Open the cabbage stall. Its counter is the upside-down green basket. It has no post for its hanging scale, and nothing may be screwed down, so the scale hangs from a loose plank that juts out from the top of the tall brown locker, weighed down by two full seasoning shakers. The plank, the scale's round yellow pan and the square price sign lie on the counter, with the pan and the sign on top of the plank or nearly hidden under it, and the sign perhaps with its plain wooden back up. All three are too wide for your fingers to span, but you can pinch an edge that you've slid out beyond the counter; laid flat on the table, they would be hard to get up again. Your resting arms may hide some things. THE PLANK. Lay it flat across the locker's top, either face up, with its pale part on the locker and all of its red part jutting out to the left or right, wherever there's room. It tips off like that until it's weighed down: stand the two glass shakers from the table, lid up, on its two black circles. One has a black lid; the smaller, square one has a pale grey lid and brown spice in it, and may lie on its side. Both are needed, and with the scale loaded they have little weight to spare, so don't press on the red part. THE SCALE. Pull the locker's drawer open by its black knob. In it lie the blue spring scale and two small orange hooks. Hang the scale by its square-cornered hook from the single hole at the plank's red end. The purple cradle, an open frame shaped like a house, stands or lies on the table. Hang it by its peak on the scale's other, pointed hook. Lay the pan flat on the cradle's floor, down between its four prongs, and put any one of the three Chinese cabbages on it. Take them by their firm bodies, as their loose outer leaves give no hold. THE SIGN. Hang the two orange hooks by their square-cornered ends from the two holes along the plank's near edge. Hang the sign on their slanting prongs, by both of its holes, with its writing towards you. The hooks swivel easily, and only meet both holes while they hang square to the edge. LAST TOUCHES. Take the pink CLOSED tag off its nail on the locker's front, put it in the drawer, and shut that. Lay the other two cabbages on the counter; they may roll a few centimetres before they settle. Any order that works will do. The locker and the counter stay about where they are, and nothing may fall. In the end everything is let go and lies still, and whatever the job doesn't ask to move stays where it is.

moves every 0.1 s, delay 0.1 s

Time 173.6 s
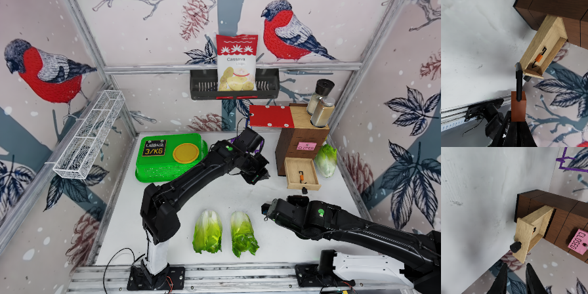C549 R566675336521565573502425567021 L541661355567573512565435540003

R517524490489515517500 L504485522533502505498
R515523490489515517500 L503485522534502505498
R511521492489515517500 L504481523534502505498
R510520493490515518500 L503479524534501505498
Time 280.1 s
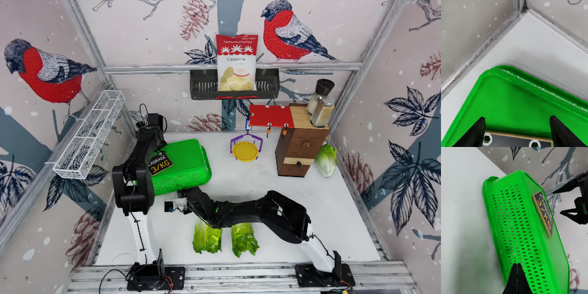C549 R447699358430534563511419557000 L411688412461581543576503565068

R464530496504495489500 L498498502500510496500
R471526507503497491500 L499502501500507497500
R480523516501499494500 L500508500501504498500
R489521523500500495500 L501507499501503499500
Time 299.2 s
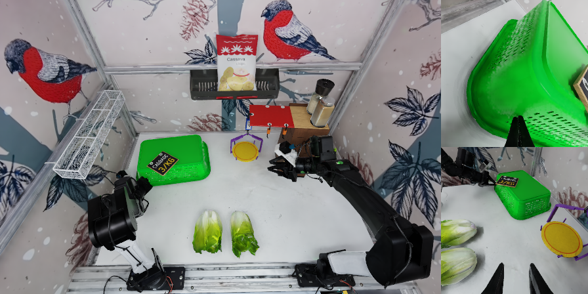C549 R547658365417543535537497593028 L406709381498550587571440536000

R521467490496504511500 L499503506
R524468490496505511500 L499504506
R533467493496508511500 L498504509
R524470492498505509500 L499504507
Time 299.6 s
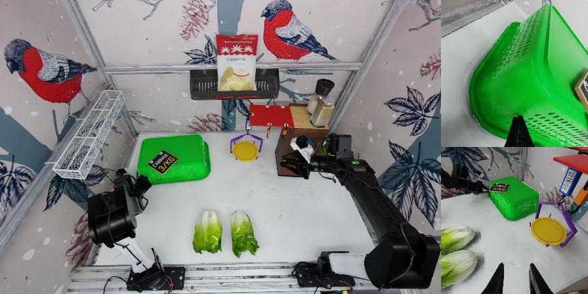C549 R557652366418538543547502588028 L405709384498549587571440536000

R507475489499500507500 L498504508
R496482488499497506500 L497504510
R494484489499497505500 L495503510
R495485490499497504500 L494502508
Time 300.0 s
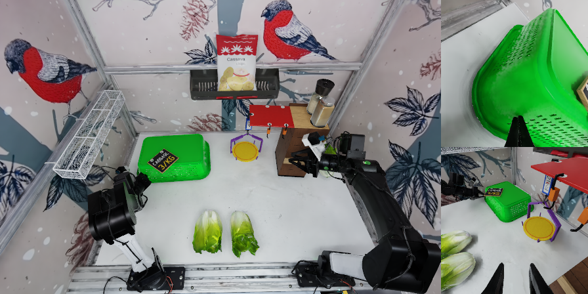C549 R561650366418536545550505587028 L404709387498549587571440536000

R495485490500497503500 L499501496498500497500
R495485490500497503500 L504501485498501497500
R496487492501498503500 L511498479499504491500
R497491494 L515494474501507486500
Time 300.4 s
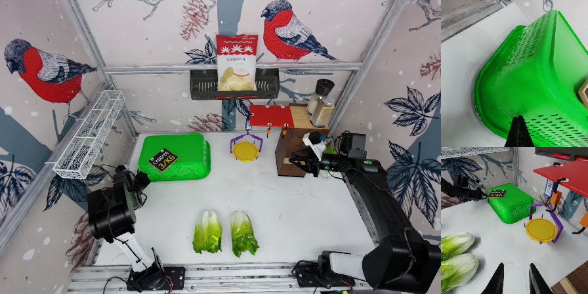C549 R560647365417534544548505588028 L404709386500551586570439536000

R498496497 L516488477503509480500
L519487480504511476500
L520486481504513473500
L522485481504513472500
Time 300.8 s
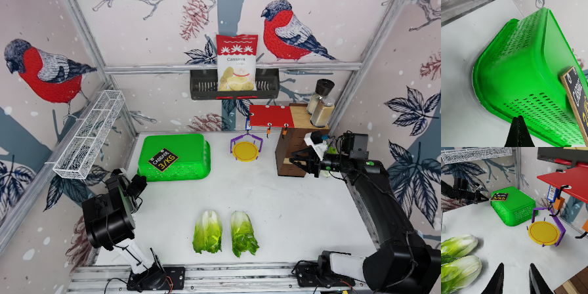C549 R560646364416533543547506588028 L406705381515545588561426528000

L521483482504513471500
L520480484505513472500
L520478489506513472500
L519478494506512473500
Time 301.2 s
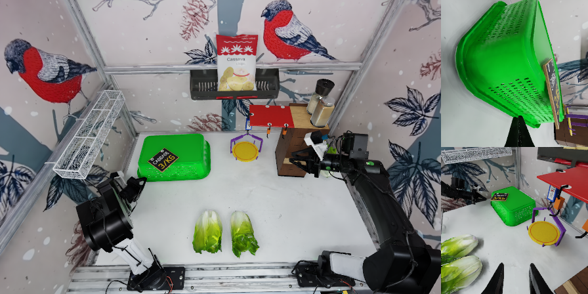C549 R560646364416533543547506588028 L409700377533535588542411519000

L516483498505510480500
L514486500504509482500
L511487501504508485500
L509487502504507486500
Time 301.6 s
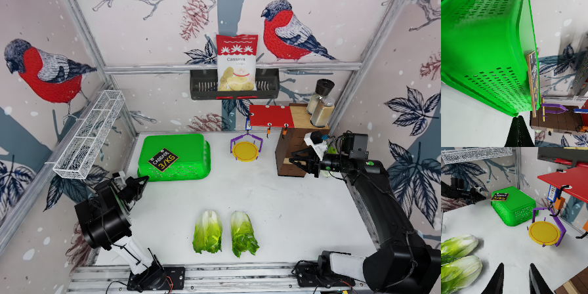C549 R560646363416533543547506588028 L413696377546523586525404513000

L509488502503506488500
L510491502503507488500
L511494502502507487500
L511497501501507486500
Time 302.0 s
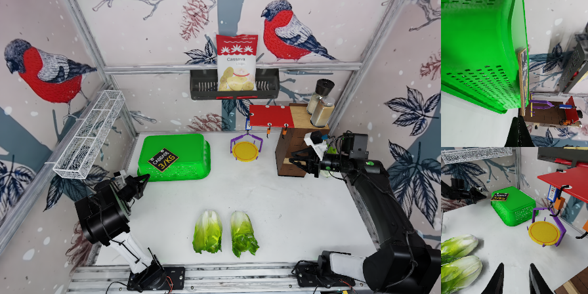C549 R560646364416533543547506588028 L414695378551517584515402510000

L509496500501506490500
L508494499502505494500
L506494499502504497500
L505497499501503498500
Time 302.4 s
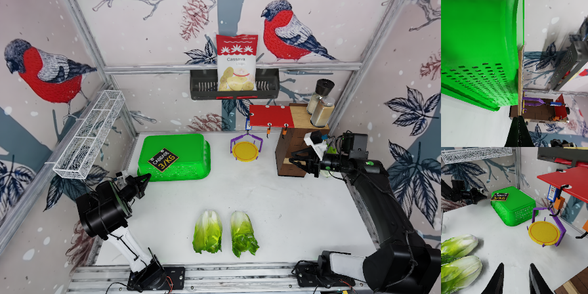C549 R560646364416533543547506588028 L415694378554512583508401509000

L505500498500502498500
L504501498
L504501498
L503502498
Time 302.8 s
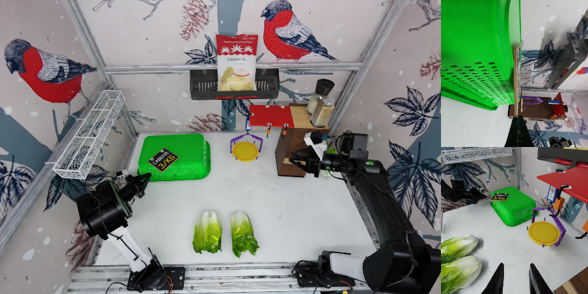C549 R560646364416533543547506588029 L416694378556511582508401508000

L502502499
L501502499
L501502499
L501502499
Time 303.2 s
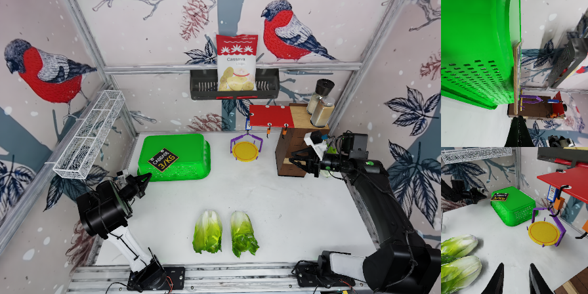C549 R560646364416533543547506588029 L416694378556511582507401508000

L501502499
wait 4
L503497501501492500528
L508494501503483500528
L513496507502483500519
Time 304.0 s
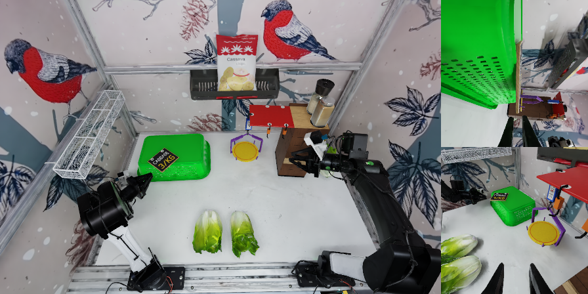C549 R560646364416533543548506588029 L419696377553512584505401511026

L510492515503486502500
L503486521505489504500
L497488516505491503500
L497491514504494502500
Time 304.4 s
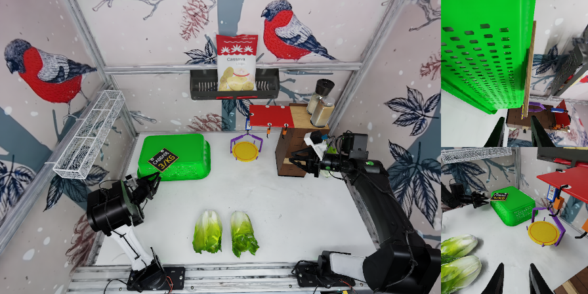C549 R560646364416533543548506588029 L425697380547512587504401512027

L497493513503496502500
L499495513502497501500
L499495513
L498495513502498501500
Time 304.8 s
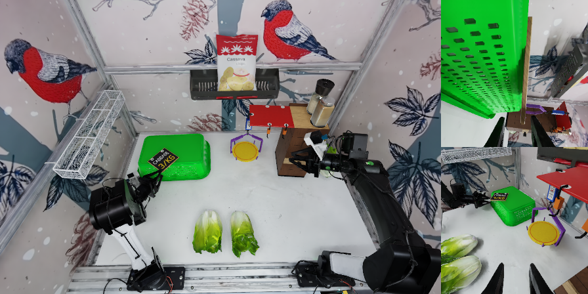C549 R560646364416533543548506588029 L427696382547512588504401511027

L498495513502498501500
L498495514502498502500
L498495513502498501500
L496495510502498501500
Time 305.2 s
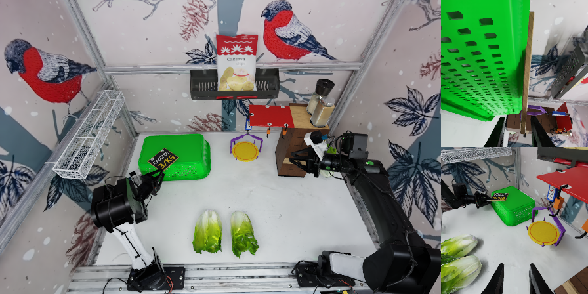C549 R560646364416533543548506588029 L429696384547512587505401511027

L494497508
L494496507502498501500
L494495507502498501500
L494494506502498501500
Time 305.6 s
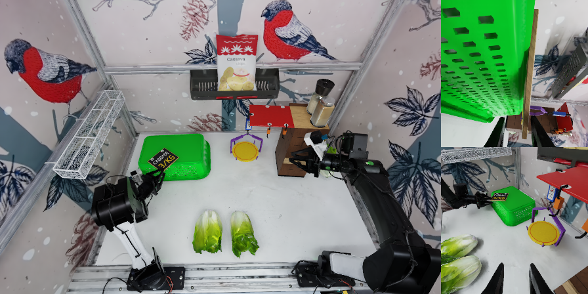C549 R560646364416533543548506588029 L428697385548512587504401511027

L495494505502498501500
L496497503
L498498501
L499498501
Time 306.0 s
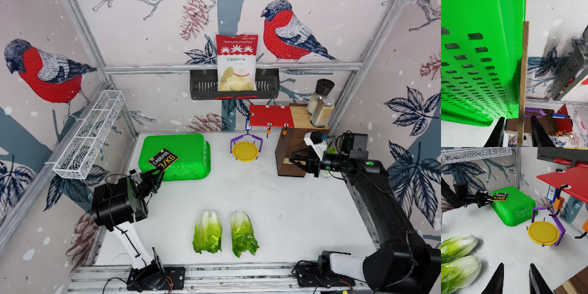C549 R560646364416533543548506588029 L428696386546511588505401510027

hold
hold
L499499500501500501472
L500499500501500501472
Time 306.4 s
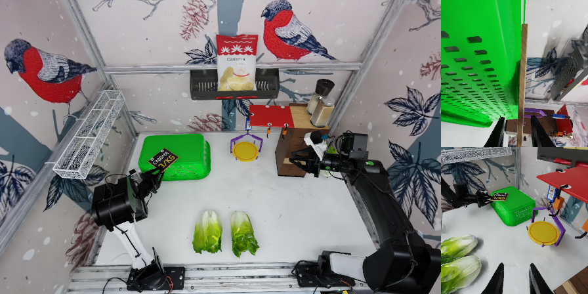C549 R560646364416533543548506588029 L427696386546511588505401510010

L500499500500500500490
L501509497495499498500
L500509497495499498500
L501509497496499499500
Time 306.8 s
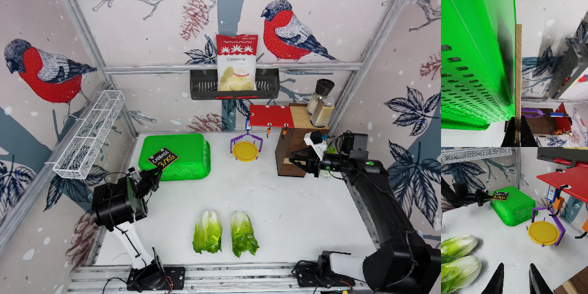C549 R560646364416533543548506588029 L427693387546508588507400506004

L500509497496499499496
L500509497496499499496
L499507496494499498496
L498505494493500497496
L498495492494500498496
L498486490495501498496
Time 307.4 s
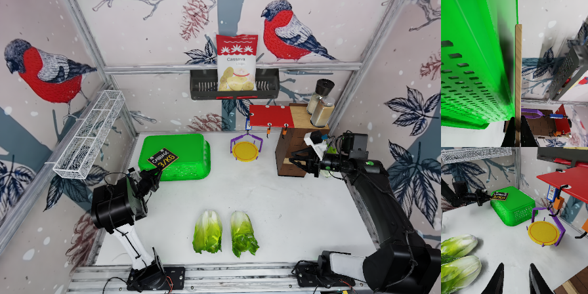C549 R560646364416533543548506588029 L427693386545511589506401509004

L504474489499503500496
L510464489503505503496
L524462490510509507496
L535461490515512510496
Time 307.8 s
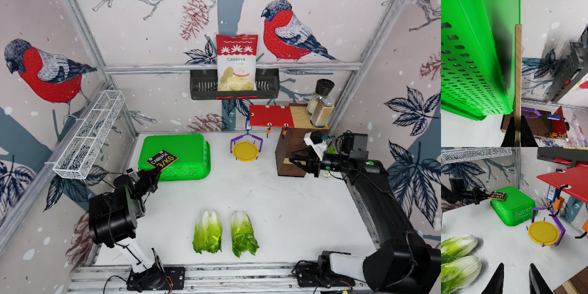C549 R560646364416533543548506588029 L428687382545515588505401515004

L541466491517514511496
L544469490518515511496
L544467490520516511496
L545466489521517511496
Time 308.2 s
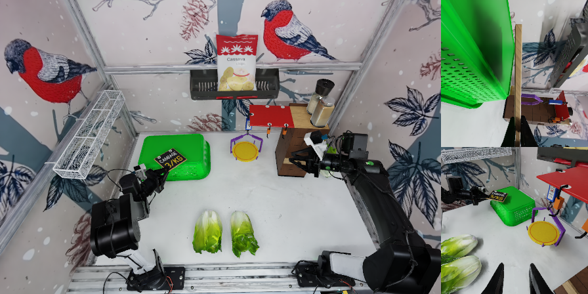C549 R560646364416533543548506588029 L441685379555514582512401509004

L547464489523517510496
L547463488525518510496
L545464488525517509496
L545465489525517508496
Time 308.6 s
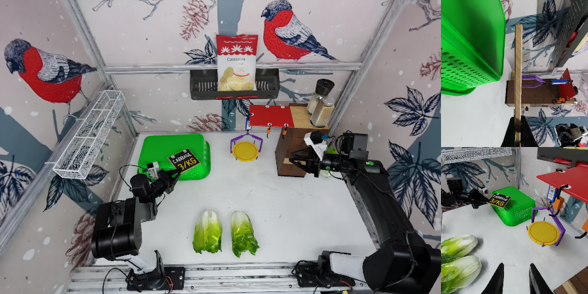C549 R560646364416533543548506588029 L456683376566512574519402499004

L546465489526518507496
L543466490526517506496
L543468491525517506496
L544472491524517505496
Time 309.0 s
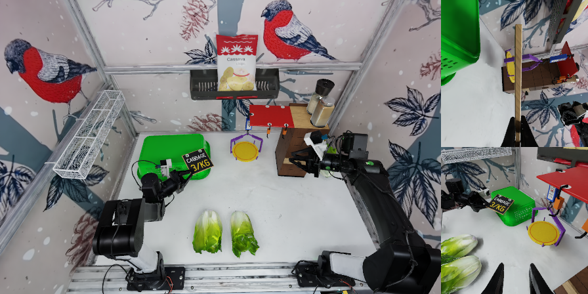C549 R560646364416533543548506588029 L469681372577508564522404486004

L543472493524517504496
L543468495525517503496
L544464496526517501496
L544462495526517500496
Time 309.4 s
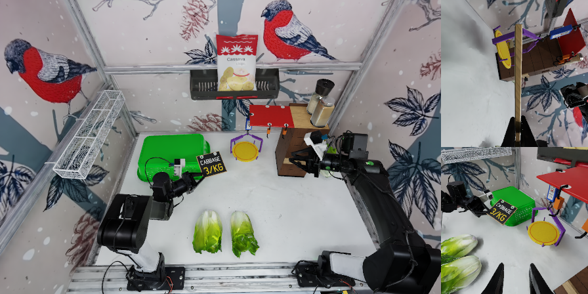C549 R560646364416533543548506588029 L483681369585507552523406475004

L545462494526516499496
L544463494526515499496
L545463494526515498496
L546465497525514497496
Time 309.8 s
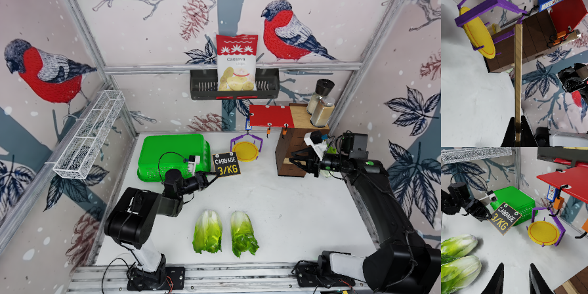C549 R560646364416533543548506588029 L497678367592504538519410462004

L546469498523513496496
L547471499522513496496
L532472500520509496496
L532470502520508495496
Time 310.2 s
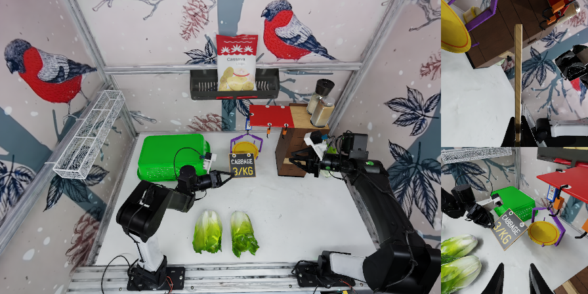C549 R560646364416533543548506588029 L512677365597501525514413452004

L535470503519508495496
L543471505518509494496
L549462504519510494496
L550454505519510493496
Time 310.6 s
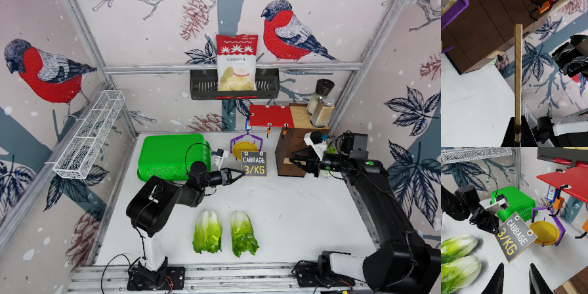C549 R560646364416533543548506588029 L524674366599499517509418444004

L543447507520508492496
L537447508519507491496
L526460510516505492496
L518472511514503493496
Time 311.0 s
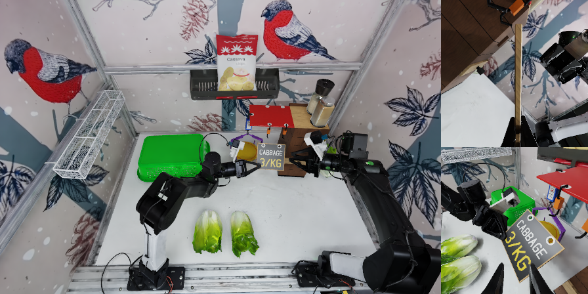C549 R560646364416533543548506588029 L536663369599493509501425434004

L511480508511502494496
L506484506510502495496
L504483505510502495496
L503483506510502494496
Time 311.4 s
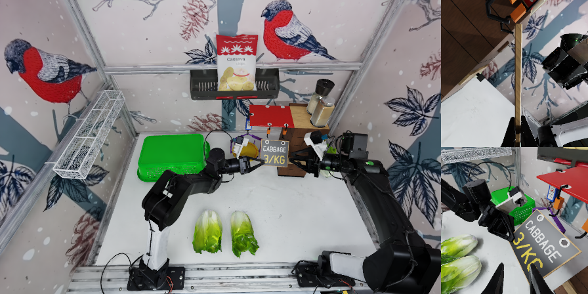C549 R560646364416533543548506588029 L538664372599494509501425434004

L502483506510502494496
L502484506510502494496
L501483505511502494496
L501480504511502493496
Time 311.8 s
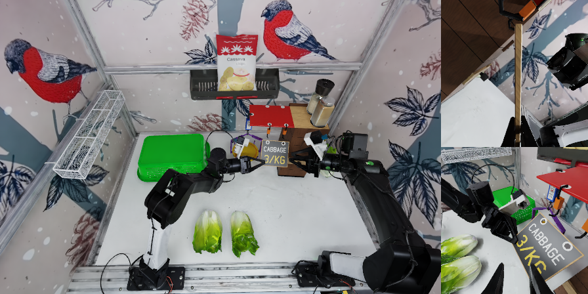C549 R560646364416533543548506588029 L539666373599494509502424435004

L500478503511502493496
L499476502512502493496
L499474501512502493496
L499474501512502493496
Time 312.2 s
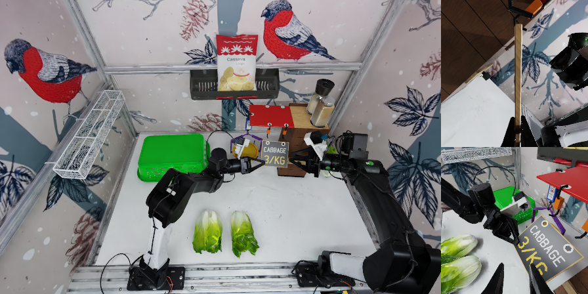C549 R560646364416533543548506588029 L540667374599495509502424435004

L499474501512502493496
L499476501511502493496
L499483499509502495496
L499489497506501496496
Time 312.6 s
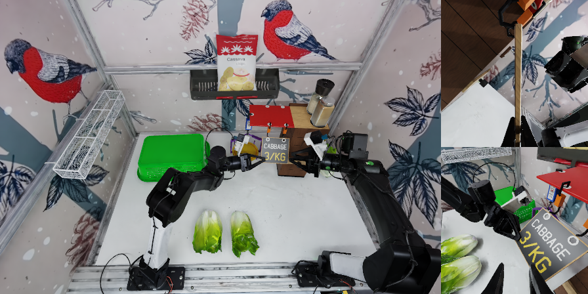C549 R560646364416533543548506588029 L539663375599490507498428430004

L499492497504501497496
L499494498503500498496
L500497499
L500498501
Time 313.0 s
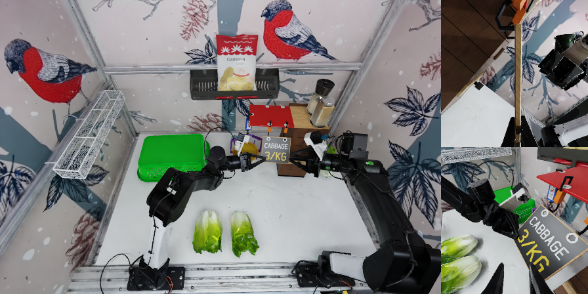C549 R560646364416533543548506588029 L539662374599489505496431428004

L500498501
L500498501
L500498501
L500498501
L500498501
L500498501
L500498501
L500498501
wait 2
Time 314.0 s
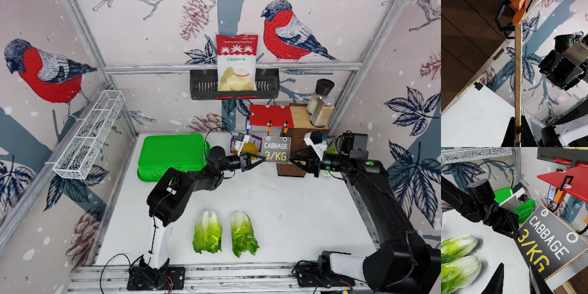C549 R560646364416533543548506588029 L539662374599488506496431428004

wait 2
L500499501
L500500501
L500501502
L500502502
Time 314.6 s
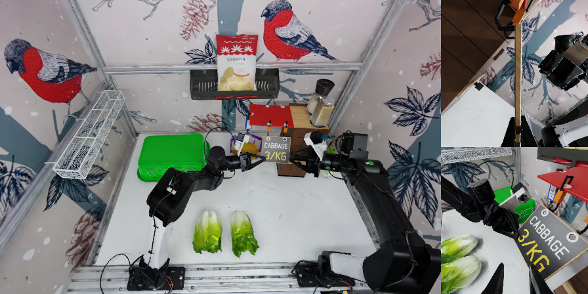C549 R560646364416533543548506588029 L539662374599488506496431428004

L500503502
L500504502
L500505502
L500506502
L500506502
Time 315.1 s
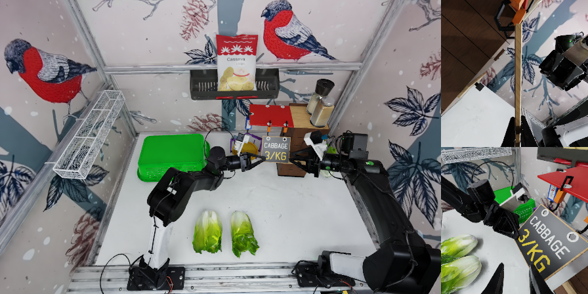C549 R560646364416533543548506588029 L539662375599488506496431428004

L500507502
L500508502
L500510502
L500511502
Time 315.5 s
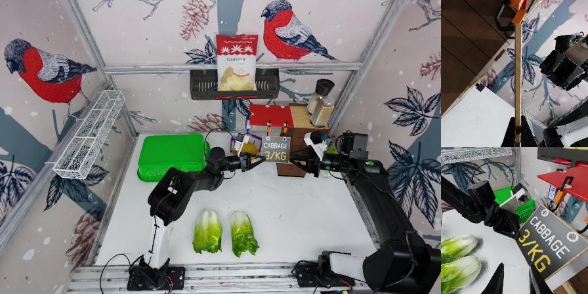C549 R560646364416533543548506588029 L539662375599487507496432427004

L500512502
L500514502
L500515502
L500517502498501502496
